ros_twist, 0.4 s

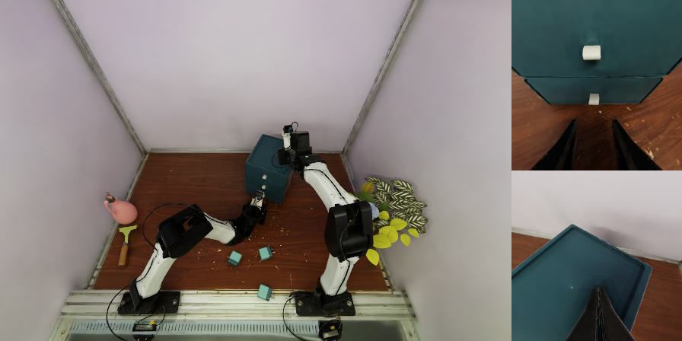R 527 -184 242, 79 18 -58, 23 -97 1, 0. L 388 -83 40, 86 -34 -38, -36 -93 0, 46. Camera -113 -58 898, 63 0 -77, 1 -100 1

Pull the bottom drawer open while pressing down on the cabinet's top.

right_twist: {linear: {x: 0.002, y: 0.002, z: -0.012}, angular: {x: 0.01, y: -0.01, z: 0.00}}
right_gripper: {position: 0.000}
left_twist: {linear: {x: 0.025, y: -0.008, z: -0.008}, angular: {x: 0.03, y: 0.02, z: -0.03}}
left_gripper: {position: 0.046}
